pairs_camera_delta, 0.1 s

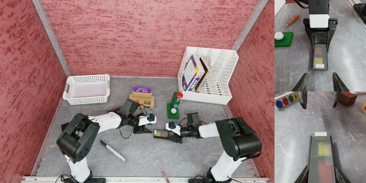R 167 253 916, -87 22 44, 11 -78 62, 44. L 72 203 865, 82 40 41, -9 79 -60, 44. Camera 884, 2 -64 -77

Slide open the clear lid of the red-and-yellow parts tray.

R: position x=-1 y=+8 z=-3 rotation rx=-1.4 ry=-0.6 rz=-0.7 grip=-44 | L: position x=-1 y=+14 z=+8 rotation rx=-2.3 ry=-1.2 rz=+0.9 grip=-1
